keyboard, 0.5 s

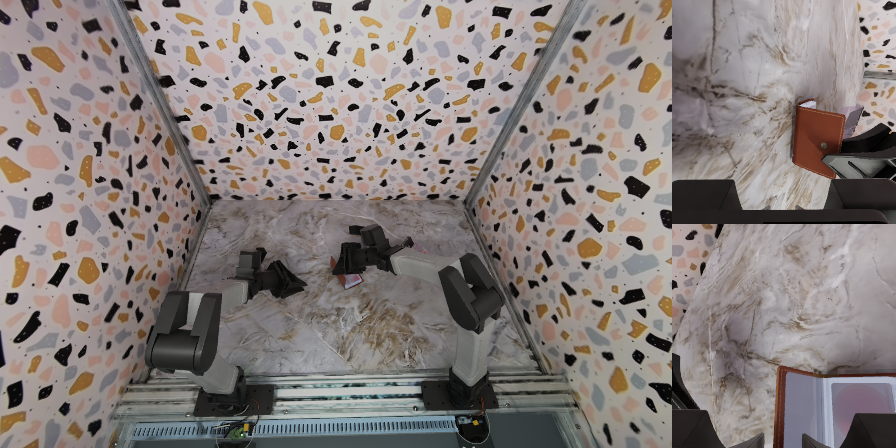R 29 816 489, -72 62 31, 69 60 40, 31. L -88 806 429, 70 56 44, 46 -83 31, 21. Camera 883, 2 75 66, 100 -3 0

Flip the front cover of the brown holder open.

R> a24 f22 s15
